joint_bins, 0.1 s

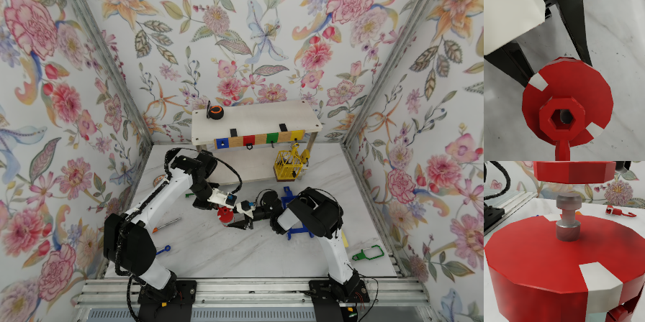R joints 40 126 47 71 -58 -10, 246 88 79, -15 99 -8, 99 15 4, 51. L joints -24 93 84 -77 18 85, 254 136 169, -6 -30 -95, -94 33 -4, 7. Camera -110 31 878, 64 1 -77, 0 -100 -1

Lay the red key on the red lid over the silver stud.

128 128 128 128 128 128 31 128 128 128 128 128 128 0
